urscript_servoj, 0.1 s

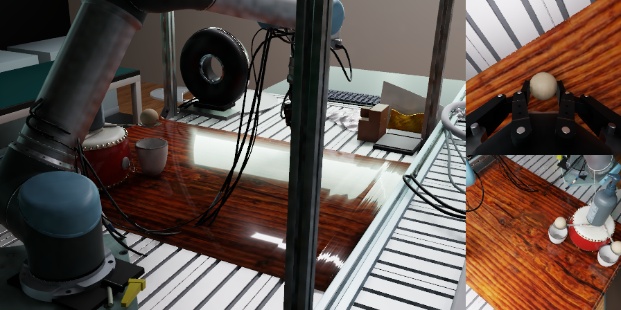R joints -17 -56 69 -103 -90 14, 717 -100 26, -1 0 -100, -50 -87 0, 42. Camera -516 -587 507, 81 45 -37, 49 -87 0
servoj([-0.2922, -0.9753, 1.2018, -1.8054, -1.5692, 0.2468])
rq_move(136)

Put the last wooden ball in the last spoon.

servoj([-0.2921, -0.9862, 1.1697, -1.7641, -1.5687, 0.1591])
rq_move(253)
